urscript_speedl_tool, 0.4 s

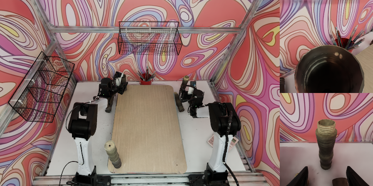R 344 791 681, -1 24 97, 100 0 1, 65. L -102 729 689, 52 24 82, 84 0 -54, 36. Camera 894, 0 78 63, 100 -1 0

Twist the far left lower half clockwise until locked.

speedl(in_tool([0.000, -0.002, 0.020, 0.01, -0.01, 0.00]), a=5) # right
rq_move(68) # right
speedl(in_tool([0.000, 0.003, -0.001, 0.00, 0.00, -0.01]), a=5) # left
rq_move(67) # left
